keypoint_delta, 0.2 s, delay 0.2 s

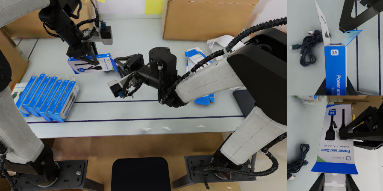R -78 405 398, -80 18 57, -16 -98 7, 32. L -163 400 413, 42 91 -1, 5 -3 -100, 22. Camera 554, 2 83 55, 100 -2 0

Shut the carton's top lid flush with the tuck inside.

R501497498502494507505502506 L500500499499500502500501493
